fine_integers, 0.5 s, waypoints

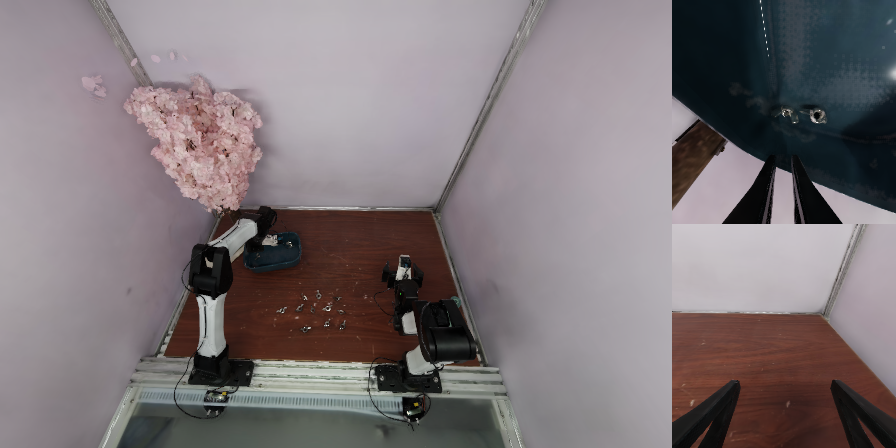R 363 -318 111, 97 -13 -22, -12 -99 7, 93. L 468 314 74, 19 50 -85, -93 -20 -32, 18. Camera -101 -86 930, 63 3 -77, 3 -100 -1
36271,-31797,11076,23587,-719,18679,9268,46778,31432,7415,-20801,15554,2091,1797

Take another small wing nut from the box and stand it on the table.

36269,-31779,11078,23576,-716,18690,9262,46796,31610,4534,-20754,15799,2273,1832
